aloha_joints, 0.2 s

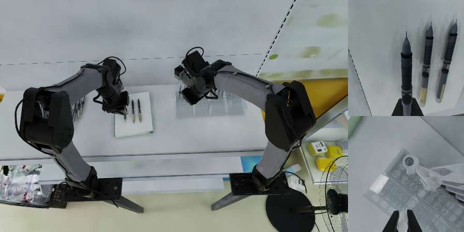R joints 35 101 77 -44 -1 -5, 328 -70 105, 26 23 -94, 64 -77 -1, 11. L joints -14 102 70 -57 13 -19, 298 204 61, -5 -20 -98, 10 -98 20, 9. Camera -132 -4 831, 46 0 -89, -3 -100 -2
[-0.238, 1.775, 1.219, -1.000, 0.224, -0.338, 0.10, 0.613, 1.771, 1.343, -0.772, -0.025, -0.084, 0.12]

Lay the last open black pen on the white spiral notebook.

[-0.238, 1.778, 1.204, -0.966, 0.224, -0.338, 0.00, 0.613, 1.766, 1.331, -0.763, -0.020, -0.152, 0.00]
